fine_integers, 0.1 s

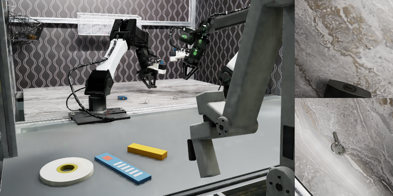R 131 -151 106, 13 37 -92, 70 -69 -18, 37. L 314 -57 45, -24 -19 -95, -52 85 -4, 35. Camera -944 541 271, 89 -41 -21, -42 -91 0
13105,-15103,10578,-26185,-10386,-3743,3678,31373,-5734,4470,7582,-27473,1776,3528

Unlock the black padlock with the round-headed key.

13123,-15122,10570,-26188,-10388,-3738,3573,31655,-7223,8900,10214,-25458,3207,0
